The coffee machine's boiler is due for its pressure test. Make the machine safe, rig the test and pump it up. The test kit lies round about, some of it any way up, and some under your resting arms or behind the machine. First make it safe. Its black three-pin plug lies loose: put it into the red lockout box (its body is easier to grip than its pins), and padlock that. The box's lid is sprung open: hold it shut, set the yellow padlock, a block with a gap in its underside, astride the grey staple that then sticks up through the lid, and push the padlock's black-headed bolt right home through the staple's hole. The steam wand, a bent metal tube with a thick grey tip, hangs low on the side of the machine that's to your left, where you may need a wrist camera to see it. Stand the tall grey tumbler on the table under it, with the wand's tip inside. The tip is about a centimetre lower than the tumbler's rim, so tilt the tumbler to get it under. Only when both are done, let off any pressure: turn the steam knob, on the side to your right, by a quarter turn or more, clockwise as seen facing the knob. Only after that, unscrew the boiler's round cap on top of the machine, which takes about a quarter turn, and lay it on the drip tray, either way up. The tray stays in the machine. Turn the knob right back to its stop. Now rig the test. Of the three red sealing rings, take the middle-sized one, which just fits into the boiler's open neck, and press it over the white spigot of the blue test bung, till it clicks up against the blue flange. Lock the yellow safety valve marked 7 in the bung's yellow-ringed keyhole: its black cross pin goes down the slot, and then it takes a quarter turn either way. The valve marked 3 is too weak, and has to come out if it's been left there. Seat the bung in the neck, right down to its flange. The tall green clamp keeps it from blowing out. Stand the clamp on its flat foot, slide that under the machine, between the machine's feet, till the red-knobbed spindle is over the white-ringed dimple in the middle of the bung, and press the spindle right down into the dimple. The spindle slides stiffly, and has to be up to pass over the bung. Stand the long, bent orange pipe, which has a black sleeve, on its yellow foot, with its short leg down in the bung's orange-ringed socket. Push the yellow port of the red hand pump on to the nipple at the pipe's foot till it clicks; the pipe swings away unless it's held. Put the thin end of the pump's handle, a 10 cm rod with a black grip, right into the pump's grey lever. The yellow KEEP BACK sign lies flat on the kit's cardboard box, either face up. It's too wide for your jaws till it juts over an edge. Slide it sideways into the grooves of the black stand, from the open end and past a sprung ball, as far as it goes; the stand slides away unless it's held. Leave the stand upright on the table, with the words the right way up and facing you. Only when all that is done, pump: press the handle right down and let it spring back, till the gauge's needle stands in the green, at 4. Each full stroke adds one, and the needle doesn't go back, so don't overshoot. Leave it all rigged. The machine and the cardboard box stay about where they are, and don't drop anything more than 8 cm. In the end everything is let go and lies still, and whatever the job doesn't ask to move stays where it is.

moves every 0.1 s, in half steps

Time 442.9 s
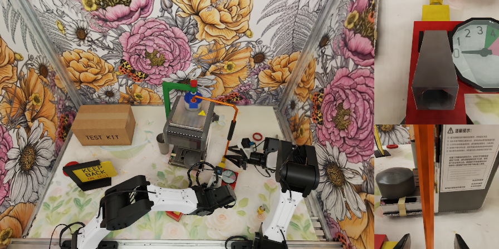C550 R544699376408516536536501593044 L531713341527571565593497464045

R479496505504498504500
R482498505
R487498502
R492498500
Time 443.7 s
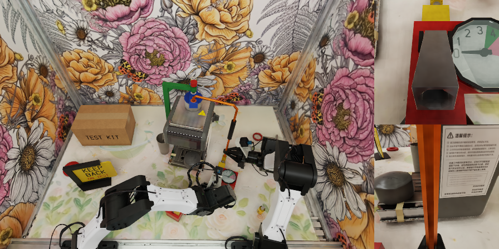C550 R542699377408514535536500593008 L531713341526571565594498465045

R494502497501498499493
R496502496501500499493
R496500496
R497500497
hold
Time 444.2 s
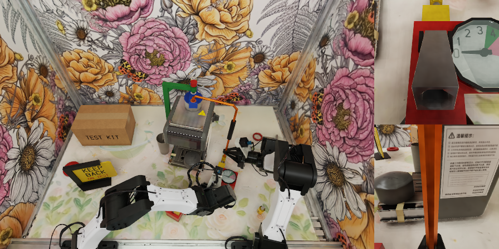C550 R541699377408514535536500593008 L530713341526571565594498465045

hold
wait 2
R496502493 L503498508
R495502487 L506498517
R494502483 L510498524
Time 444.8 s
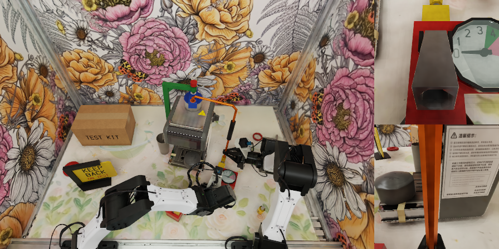C550 R541699376408515536536500593008 L530713341526571565593498464045

R493502482 L513498532
R494502480 L516496538
R491502478 L515496539
R493502482 L509496534499504499490
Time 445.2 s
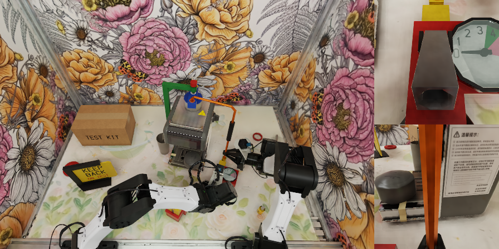C550 R541699376409516538538499592008 L532714344526571566593499464045

R493502482500494503493 L505496530500506497490
R491502480499492504493 L501496531500510497490
R491502480497492506493 L499496530500512497490
R490500479499492507493 L502496527498506496490
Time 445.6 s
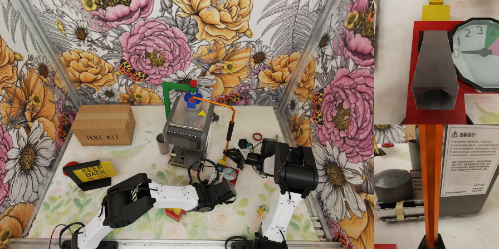C550 R541699376410517539540497592008 L532714345527570566593499463045

R488502478497490506493 L506496523497500497490
R490502476496490507493 L510494518497496497490
R490502476496490507493 L513494518497492497490
R490502476496490507493 L517494517497488497490
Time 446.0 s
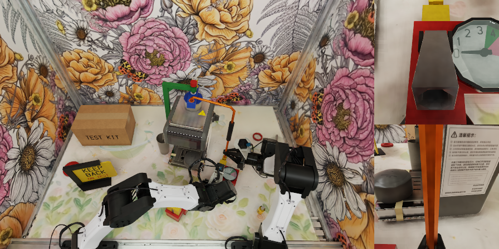C550 R542699376410517540540496592008 L532713345526571565593499463045

R490502476496490507493 L519496515498486496490
R488502475496490507493 L513498518501490496490
R488502475496490507493 L506498520501498496490
R488502475496490507493 L502498521501502496490
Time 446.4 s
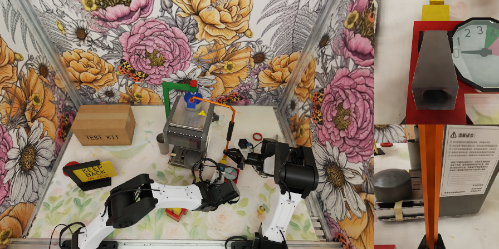C550 R542699377410517540540496592008 L533713344524571566594499466045

R488502475496490507493 L499498521501506496490
R488502475496490507493 L499498521501506496490
R488502475496490507493 L500496520498506496490
R488502475495490509493 L500494520
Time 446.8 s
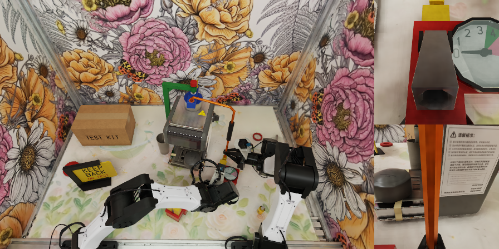C550 R542699377410517540540496592008 L533714345525570567594499466045

R488502475495490509493 L500496520
R488502475495490509493 L500496520
R488502475495490509493 L500496520
R488502475495490509493 L500496520
R488502475495490509493 L500496520
R488502475495490509493 L500496520
R488502475495490509493 L500496520
R488502475495490509493 L500496520
R488502475495490509493 L500496520
R488502475495490509493 L500496520
R490502482495490509493 L496496507
R493502487495490509493 L493496496
R494502494496490507493 L491496497
R496500502496490507493 L493496499
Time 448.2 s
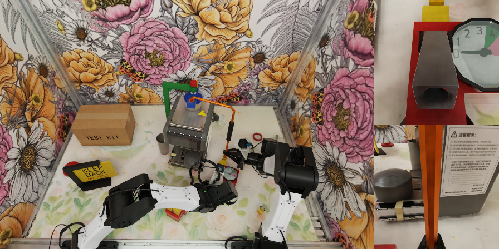C550 R542699376409517539539497592008 L533714344526570567594498465045

R497502500496490507537 L494496500
R497502500496492507537 L494496500
R499500501497494506526 L494496500
R507494510 L494496500
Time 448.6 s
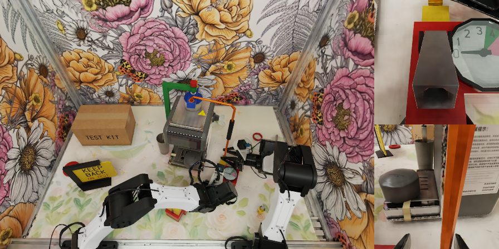C550 R540700375408516535535501594044 L532714344527570567594498465045

R512492514 L494496500
R510490515 L496496499
R512492514 L497496497
R530492501 L498498496
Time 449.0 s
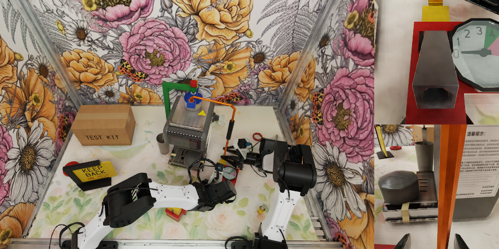C550 R540699376407515533534500594044 L532713345527570566593497464045

R544492492 L498498496
R542494488 L498500496
R536492479496502496500 L500500494
R526492473493498490500 L500500494
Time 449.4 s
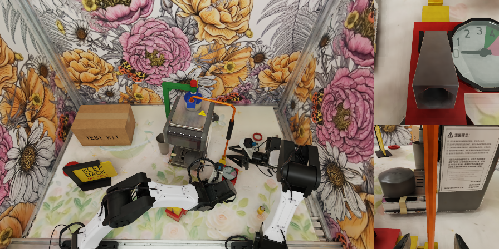C550 R546698376407516534535499594044 L532713345527571565593497464045

R525488474493498487500 L501500496
R524488478494500489500
R518496473490500485500
R514496474488500483500
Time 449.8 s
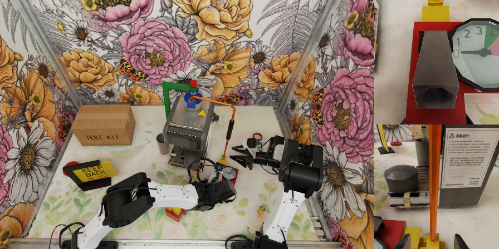C550 R549697374408520533534499594044 L532713345527571565593497464045

R518488481491500480500
R521484484494500480500
R521482484494500480500
R518484484493500482500
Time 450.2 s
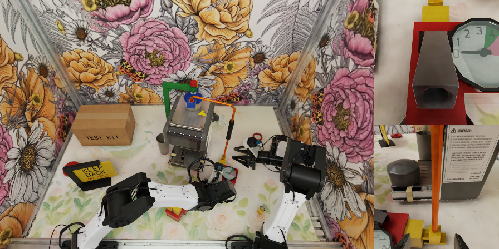C550 R551696373409526532533499594044 L532713345527571565593497464045

R511486486494500486500
R508490489496502490500
R507490490497502492500
R507490493498502493500
